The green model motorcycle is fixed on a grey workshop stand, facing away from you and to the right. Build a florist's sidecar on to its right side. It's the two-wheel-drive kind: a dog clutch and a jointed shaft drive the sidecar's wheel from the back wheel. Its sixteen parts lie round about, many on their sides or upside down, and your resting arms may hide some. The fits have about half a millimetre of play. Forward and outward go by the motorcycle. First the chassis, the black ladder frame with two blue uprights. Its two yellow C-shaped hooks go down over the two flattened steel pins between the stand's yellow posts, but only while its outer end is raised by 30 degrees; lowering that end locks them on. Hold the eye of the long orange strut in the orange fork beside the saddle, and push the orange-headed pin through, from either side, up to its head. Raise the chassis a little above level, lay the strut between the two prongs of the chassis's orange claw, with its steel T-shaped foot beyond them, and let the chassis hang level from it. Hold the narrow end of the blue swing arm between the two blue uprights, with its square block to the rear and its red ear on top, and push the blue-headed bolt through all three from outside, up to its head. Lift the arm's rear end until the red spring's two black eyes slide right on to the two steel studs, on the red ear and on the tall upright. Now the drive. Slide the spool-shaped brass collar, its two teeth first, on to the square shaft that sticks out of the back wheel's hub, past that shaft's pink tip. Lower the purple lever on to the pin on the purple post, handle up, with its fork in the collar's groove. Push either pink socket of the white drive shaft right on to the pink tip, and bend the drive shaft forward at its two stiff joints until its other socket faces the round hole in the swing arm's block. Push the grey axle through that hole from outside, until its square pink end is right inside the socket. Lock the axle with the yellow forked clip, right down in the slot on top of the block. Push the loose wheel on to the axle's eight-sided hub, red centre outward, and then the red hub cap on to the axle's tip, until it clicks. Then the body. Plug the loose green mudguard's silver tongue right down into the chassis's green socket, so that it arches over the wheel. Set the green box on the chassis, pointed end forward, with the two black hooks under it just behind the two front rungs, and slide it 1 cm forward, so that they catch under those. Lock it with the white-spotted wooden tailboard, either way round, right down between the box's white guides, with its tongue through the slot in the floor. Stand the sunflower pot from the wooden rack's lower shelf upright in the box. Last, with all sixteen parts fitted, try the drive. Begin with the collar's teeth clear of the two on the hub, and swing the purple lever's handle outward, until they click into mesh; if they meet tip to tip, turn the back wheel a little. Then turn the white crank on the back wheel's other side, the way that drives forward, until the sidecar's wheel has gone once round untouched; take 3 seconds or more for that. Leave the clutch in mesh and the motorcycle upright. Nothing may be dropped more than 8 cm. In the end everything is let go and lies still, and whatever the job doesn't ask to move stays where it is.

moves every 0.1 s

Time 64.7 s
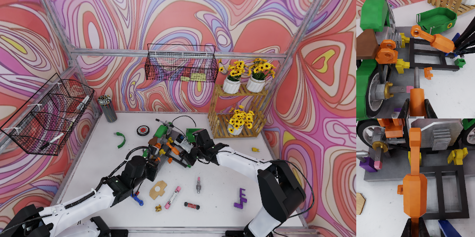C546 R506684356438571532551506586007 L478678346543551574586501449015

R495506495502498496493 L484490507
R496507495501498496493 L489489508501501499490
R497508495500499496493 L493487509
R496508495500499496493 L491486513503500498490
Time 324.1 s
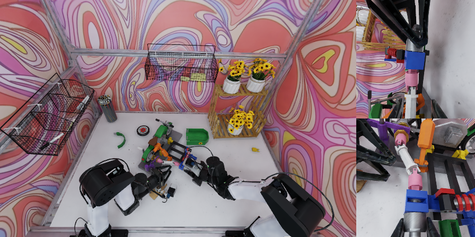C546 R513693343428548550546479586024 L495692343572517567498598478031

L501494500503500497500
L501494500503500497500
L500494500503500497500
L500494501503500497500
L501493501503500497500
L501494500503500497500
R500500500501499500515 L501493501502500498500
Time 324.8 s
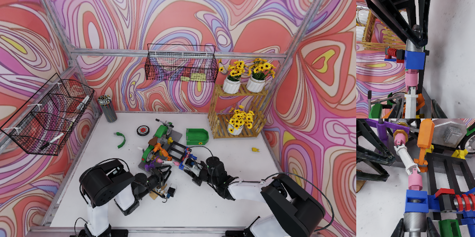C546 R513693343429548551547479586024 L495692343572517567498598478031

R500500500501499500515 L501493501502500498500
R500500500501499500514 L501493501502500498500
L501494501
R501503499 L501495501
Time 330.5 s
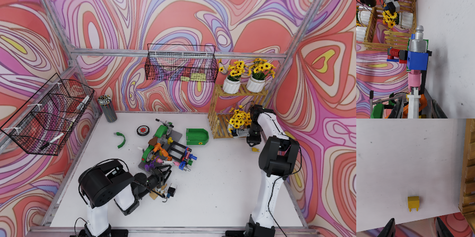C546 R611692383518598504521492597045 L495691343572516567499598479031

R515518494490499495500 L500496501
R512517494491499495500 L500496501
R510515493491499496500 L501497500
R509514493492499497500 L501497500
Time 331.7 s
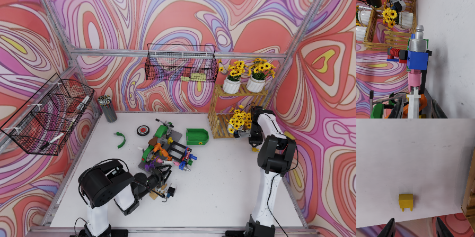C546 R617697385524597500520495598045 L495691343572516567499598479031

R501509491493500499500 L500496501
R501506493495500499500 L500497501
R500502496 L500497500
R500499498 L500497501
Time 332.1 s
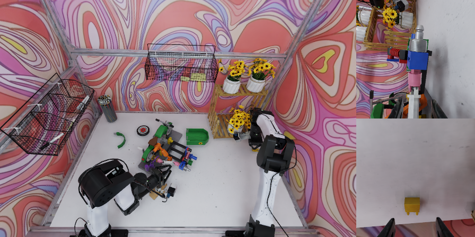C546 R618699383525597495520500598045 L495691343572516567499598479031

R499498500 L501496500
L500496500
L500497500
L500497501
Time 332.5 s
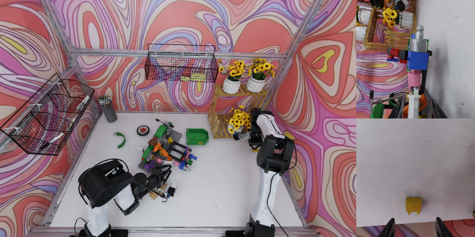C546 R618699382525597495520500598045 L495690343572516567499598479031

L500497500
L501496500
L501496500
L500497500
L500497501
L500497501
R502500500 L501496500
R504501500502499500500 L501496500
R506502499 L500497500
R508502498 L500496501
R508504499503500500500 L500496501
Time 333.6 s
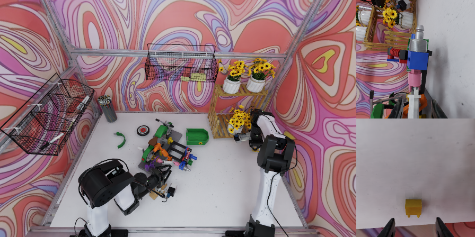C546 R619701382525597495520500598045 L495690343572516567499598479031

R507507502504500500500 L501496500
R504505502503499500500 L500497500
R503503503503499500500 L500497500
R503503502503499500500 L500496501
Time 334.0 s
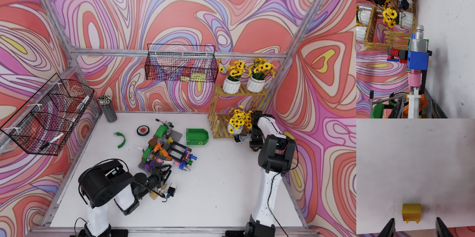C546 R621704382525597496520499598045 L495690343572516567499598479031

R503506500 L500496500
R502506498 L500496500
R502504499 L500497500
R501504498501500501500 L500497500
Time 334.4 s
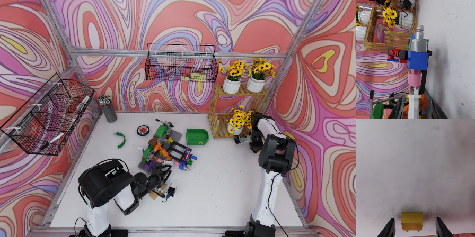C546 R621707381525597495520499598045 L495690343572516567499598479031

R501504497 L500496500
R501503497500500501500 L500496500
R501503497 L500496500
R500501498 L500496500
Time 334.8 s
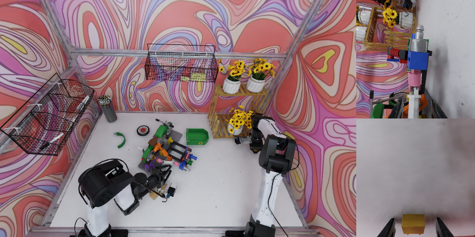C546 R622708381525597495520500598045 L495690343572516567499598479031

R499501498 L500497500
R499501498 L500497500
R499501498 L500496500
L500496500
L500496500
L500496500
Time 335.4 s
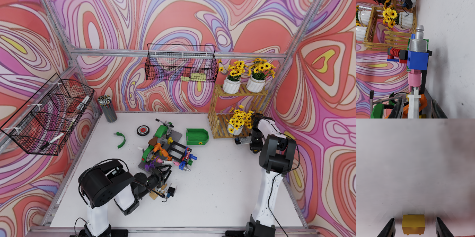C546 R622708381525597496520499598045 L495690343572516567499598479031

L500496501
L500496500
L501496500
L501497500
L500497501
R500500499499500500460 L500496501
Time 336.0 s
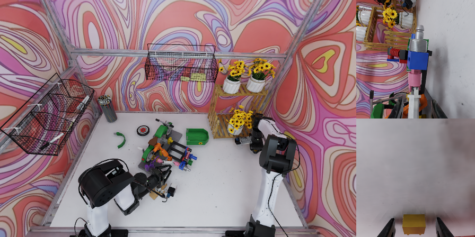C546 R622708381525597495520499598035 L495690343572516567499598479031

R500500499499500500460 L500496500
R500500501500500500476 L501497500
R499500502501500500480 L500497500
R499500502501499500480 L500496500
R499500502501499500480 L500496501
R499500502 L500497500
L501497500
L501496500
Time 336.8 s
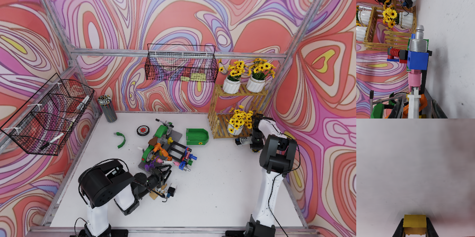C546 R622708380525597495520500598021 L495690343572516567499598479031

L500496501
L500497501
L500496501
L501496500
L500496500
L500496500
L500496501
L500496500
L501496500
L501497500
R498490498499501501490 L500496501
R496481495498501502490 L500496501
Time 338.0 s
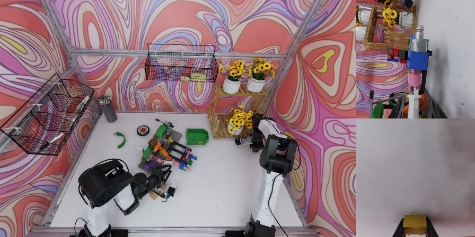C546 R622708380524597495520500598021 L495690343572516567499598479031

R489470495501501505490 L500497500
R483462494503502507490 L501496500
R473460489505502511490 L500496500
R464462486506503514490 L500497501
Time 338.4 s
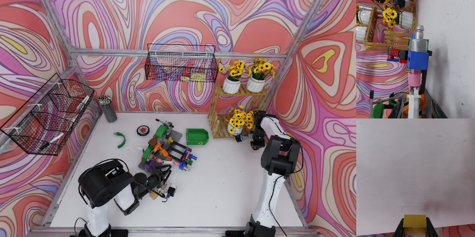C546 R618700379517599499520497598021 L495690343572516567499598479031

R460470483505503515490 L500497501
R455478482504503517490 L501496500
R452482483503503519490 L501496500
R455484485504503518490 L500497501
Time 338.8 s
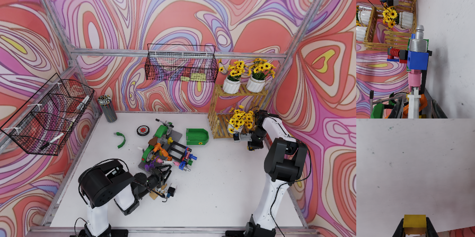C546 R606694374501600504523496597021 L495690343572516567499598479031

R454482487505504518490 L500497501
R453481487506504519490 L500496501
R454481489506504518490 L501496500
R453481489507504518490 L501496500
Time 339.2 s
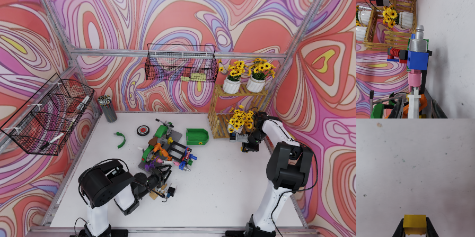C546 R593690369485598509526495596021 L495690343572516567499598479031

R452482489507504519490 L500497500
R454483490507504519490 L500496501
R454482492507504519490 L500496501
R453482492507504520490 L501496500
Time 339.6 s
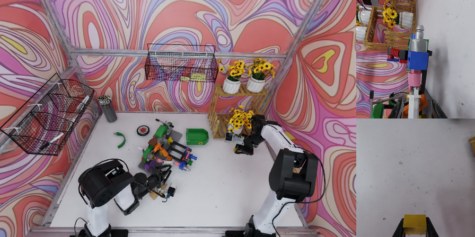C546 R580686364469594516529493595021 L495690343572516567499598479031

R454483492506504519490 L501497500
R452483491507504520490 L500496500
R452482491507504520490 L500496501
R454482492507504520490 L500496501
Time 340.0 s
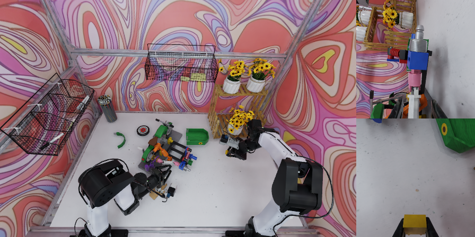C546 R567684359454586522533493594021 L495690343572516567499598479031

R454481494507504520490 L501496500
R453481494507504521490 L501497500
R455482494507504520490 L500496500
R453481495507504521490 L500496501
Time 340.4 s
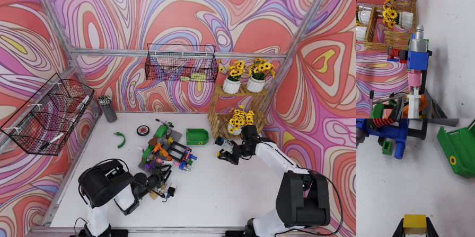C546 R554682354441576528536494593021 L495690343572516567499598479031

R453480496508504521490 L500496501
R455480497507504521490 L500497500
R455479497508504521490 L500496500
R454478499508504522490 L501496500
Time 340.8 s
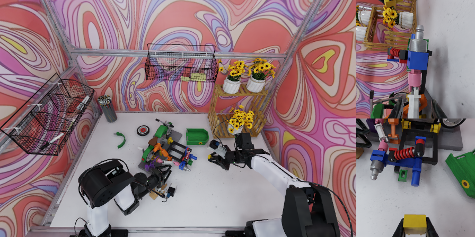C546 R541680350430564534540495592021 L495690343572516567499598479031

R457479499508504521490 L500496500
R459476503509505520490 L500497501
R462473506510506520490 L500497501
R467472508510505518490 L501497500
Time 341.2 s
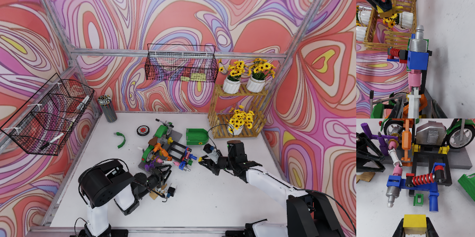C546 R528679346422550537542498591021 L495690343572516567499598479031

R472474509509505516490 L501496500
R478476510509506514490 L500496500
R479479508508505512490 L500497501
R481482507507505511490 L500497501
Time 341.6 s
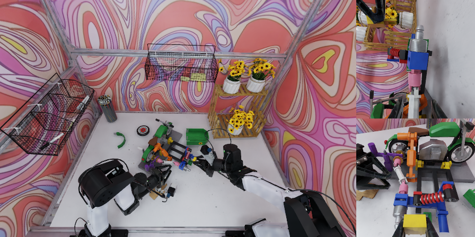C546 R522677345418539541544498590021 L495690343572516567499598479031

R482483507507505510490 L500496500
R483486507506504510490 L501496500
R484488506505504509490 L501496500
R484489506504504509490 L500497501
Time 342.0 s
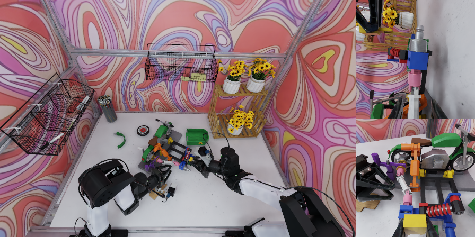C546 R517676345416532543545498589021 L495690343572516567499598479031

R484489506505504509490 L500497501
R484490506505504509490 L500496500
R485491506505505509490 L501496500
R485490506505504507490 L500496500
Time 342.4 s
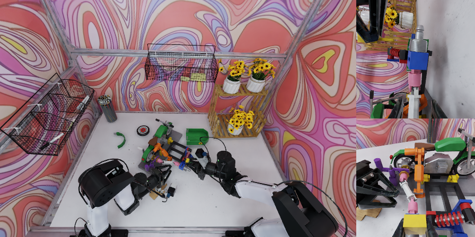C546 R513677344415527544546499589021 L495690343572516567499598479031

R485490507505504506490 L500496501
R488489508504504505490 L500496501
R491493507503503504490 L501496500
R493496507502503504490 L501497500
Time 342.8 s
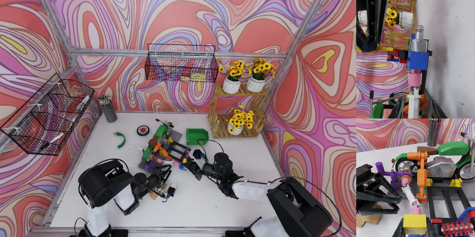C546 R510677343414525545546498589021 L495690343572516567499598479031

R493499506502502503490 L500497500
R492501505501502502490 L500496501
R493500504 L500496501
R494497505501502502490 L500496500
